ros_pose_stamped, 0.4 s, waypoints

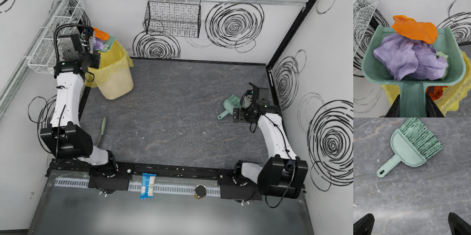R 265 -317 140, 42 0 -91, -1 -100 0, 92. L 421 387 348, 84 15 -52, 0 -96 -27, 26. Camera -198 -13 945, 48 2 -88, 6 -100 1
right_pose: {position: {x: 0.2648, y: -0.3171, z: 0.1403}, orientation: {x: 0.976, y: -0.002, z: 0.217, w: 0.001}}
right_gripper: {position: 0.0917}
left_pose: {position: {x: 0.4213, y: 0.3872, z: 0.3482}, orientation: {x: -0.869, y: 0.066, z: -0.475, w: 0.120}}
left_gripper: {position: 0.0261}

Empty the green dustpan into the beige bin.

right_pose: {position: {x: 0.2649, y: -0.3171, z: 0.1403}, orientation: {x: 0.976, y: -0.002, z: 0.217, w: 0.001}}
right_gripper: {position: 0.0925}
left_pose: {position: {x: 0.4248, y: 0.4080, z: 0.3837}, orientation: {x: -0.839, y: 0.201, z: -0.370, w: 0.344}}
left_gripper: {position: 0.0000}
